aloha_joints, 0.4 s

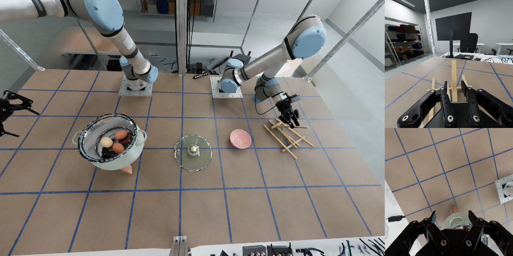R joints 61 -69 59 -75 -91 -279, 602 -550 362, -10 3 -99, -94 33 10, 88. L joints -19 -128 -144 68 44 18, 455 701 132, 88 37 -29, 38 -92 -2, 42. Camera 870 11 807, -50 6 -86, 3 100 6
[-0.324, -2.232, -2.520, 1.190, 0.763, 0.317, 0.48, 1.070, -1.209, 1.027, -1.305, -1.587, -4.864, 1.00]

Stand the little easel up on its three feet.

[-0.349, -2.244, -2.497, 1.192, 0.794, 0.297, 0.02, 1.070, -1.209, 1.027, -1.305, -1.587, -4.864, 1.00]
